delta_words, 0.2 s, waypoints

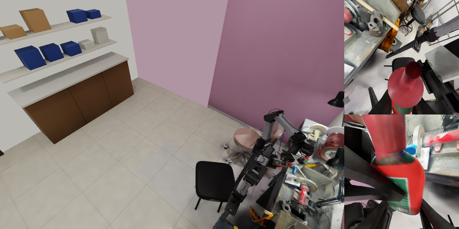R 827 1174 684, 82 57 4, -30 50 -81, 56. L 854 1138 664, -58 64 -50, -80 -57 20, 29. Camera 1348, 0 68 73, 100 0 0

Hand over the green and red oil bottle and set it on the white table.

R right 1 down 2 near 1 tipleft 1 close 11 L near 8 tipnear 2 tipleft 1 close 7
